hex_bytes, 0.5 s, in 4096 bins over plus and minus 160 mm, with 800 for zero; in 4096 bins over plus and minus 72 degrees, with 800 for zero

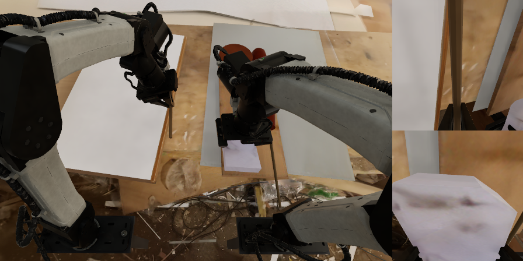R 119 510 243, 0 100 -2, 100 0 6, 74. L -61 514 364, 32 95 -1, 95 -32 5, 9. Camera 597, 2 88 48, 100 -2 0

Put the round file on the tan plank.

8008229468057FC806A428078157FA7FB8047FEFFF
